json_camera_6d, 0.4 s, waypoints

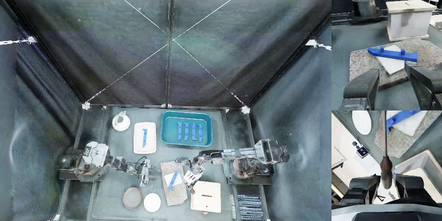R 133 415 1024, -22 86 47, 67 -22 71, 23. L -34 387 1133, 97 23 11, -16 88 -44, 34. Camera 1258, 2 -45 -89
{"right": {"position": [0.133, 0.415, 1.024], "rotation": [-0.712, -0.468, 0.523, 0.667, -0.219, 0.712], "gripper": 0.023}, "left": {"position": [-0.034, 0.387, 1.133], "rotation": [0.199, -0.411, -0.889, -0.155, 0.883, -0.443], "gripper": 0.034}}

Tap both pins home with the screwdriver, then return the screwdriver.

{"right": {"position": [0.152, 0.436, 1.021], "rotation": [-0.316, -0.611, 0.726, 0.925, -0.029, 0.378], "gripper": 0.000}, "left": {"position": [-0.034, 0.387, 1.133], "rotation": [0.199, -0.411, -0.890, -0.155, 0.883, -0.443], "gripper": 0.034}}
